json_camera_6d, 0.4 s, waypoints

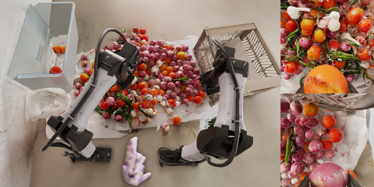R 320 -29 696, 13 24 96, 38 89 -27, 48. L -87 -64 671, -6 9 99, 80 60 -1, 46. Camera 837, 1 -34 -94
{"right": {"position": [0.320, -0.029, 0.696], "rotation": [0.918, -0.396, -0.020, 0.376, 0.885, -0.273], "gripper": 0.048}, "left": {"position": [-0.087, -0.064, 0.671], "rotation": [0.593, -0.798, 0.105, 0.803, 0.596, -0.005], "gripper": 0.046}}

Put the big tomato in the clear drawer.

{"right": {"position": [0.387, -0.101, 0.660], "rotation": [0.914, -0.366, -0.175, 0.363, 0.930, -0.050], "gripper": 0.045}, "left": {"position": [-0.202, -0.118, 0.637], "rotation": [0.136, -0.990, -0.026, 0.991, 0.136, 0.000], "gripper": 0.044}}
